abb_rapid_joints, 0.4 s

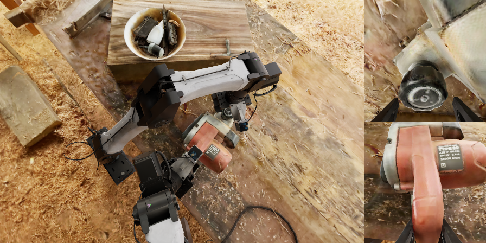R joints 72 81 53 -43 33 58, 179 22 121, 59 9 -80, 14 -99 -1, 33. L joints -18 134 123 -80 -2 97, 434 97 84, 0 5 -100, -91 42 2, 74. Camera 130 -3 748, 20 22 -95, 78 -63 2
T_ROB_R: MoveAbsJ [71.7,81.4,53.3,-43.0,32.5,58.1], vmax, fine, tool0;
T_ROB_R: g_MoveTo 33.1;
T_ROB_L: MoveAbsJ [-17.8,134.4,123.3,-79.6,-2.2,96.6], vmax, fine, tool0;
T_ROB_L: g_MoveTo 74.1;

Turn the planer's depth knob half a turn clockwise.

T_ROB_R: MoveAbsJ [71.8,81.7,52.9,-42.1,33.0,58.1], vmax, fine, tool0;
T_ROB_R: g_MoveTo 22.9;
T_ROB_L: MoveAbsJ [-15.8,118.9,111.5,-75.4,-1.3,96.1], vmax, fine, tool0;
T_ROB_L: g_MoveTo 80.7;
